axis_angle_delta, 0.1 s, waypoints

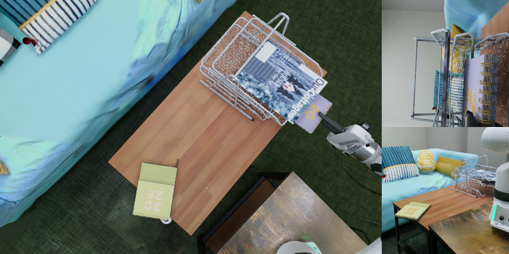R 258 -460 117, 99 13 -1, -1 0 -100, 16. Camera 456 31 1168, 12 -10 -99, -70 -71 -1

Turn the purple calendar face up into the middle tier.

position: 3.7 0.4 0.1; rotation: 0.06 -0.01 -1.00 1.4; gripper: 0.0
